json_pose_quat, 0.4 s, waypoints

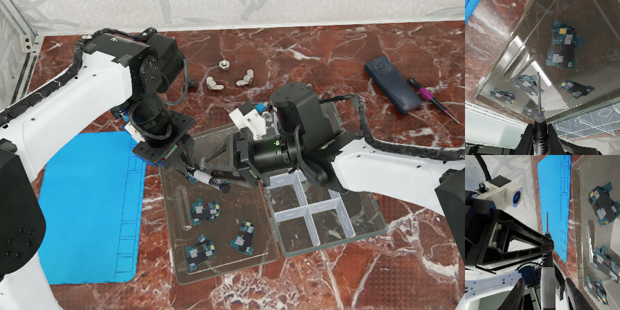R 287 63 131, -4 93 -36, -6 -36 -93, 39. L 298 113 113, -22 -28 -93, 82 -58 -1, 13. Camera 5 -9 726, 46 6 -89, 1 -100 -6
{"right": {"position": [0.287, 0.063, 0.131], "rotation": [0.564, -0.825, 0.012, 0.032], "gripper": 0.039}, "left": {"position": [0.298, 0.113, 0.113], "rotation": [0.078, 0.873, 0.453, -0.164], "gripper": 0.013}}

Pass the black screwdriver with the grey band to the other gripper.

{"right": {"position": [0.275, 0.073, 0.123], "rotation": [0.558, -0.829, 0.019, 0.030], "gripper": 0.033}, "left": {"rotation": [0.077, 0.873, 0.453, -0.164], "gripper": 0.000}}
